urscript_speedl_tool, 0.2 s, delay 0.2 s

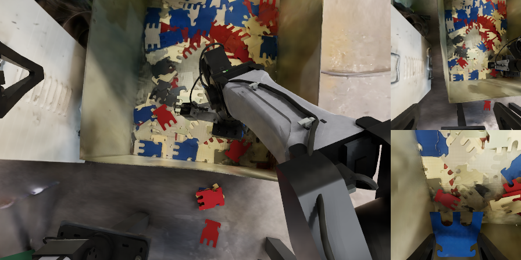R 40 580 117, 2 100 -5, 18 4 98, 53. L -240 212 110, 10 89 44, 99 -3 -16, 92. Camera 803, -8 98 17, 100 8 0

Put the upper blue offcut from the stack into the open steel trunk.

speedl(in_tool([0.000, -0.002, 0.190, -0.02, 0.00, 0.02]), a=5) # right
rq_move(121) # right
speedl(in_tool([0.000, 0.000, 0.000, 0.00, 0.00, 0.00]), a=5) # left
rq_move(0) # left
